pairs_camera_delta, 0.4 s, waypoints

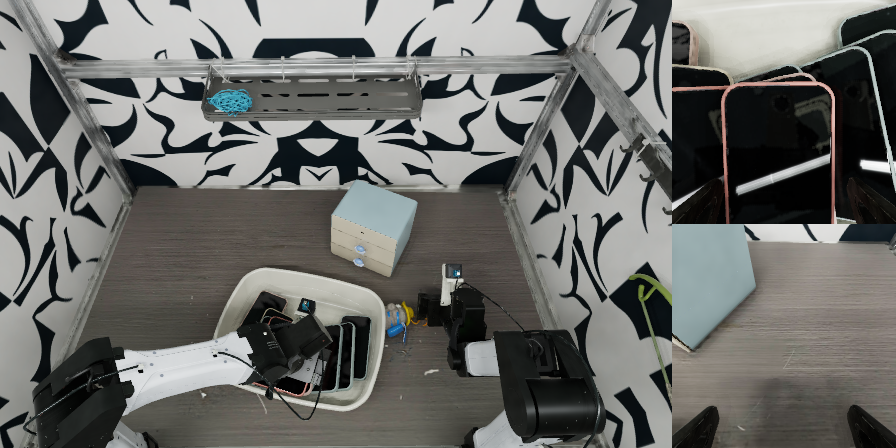R 252 166 965, -2 -34 94, 100 -2 1, 91. L -78 279 854, 12 27 96, 95 24 -18, 91. Camera 910, 0 -62 -78

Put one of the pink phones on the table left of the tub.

R: position x=+0 y=+0 z=+0 | L: position x=-2 y=+2 z=+2 rotation rx=-0.1 ry=-0.5 rz=+0.4 grip=-40
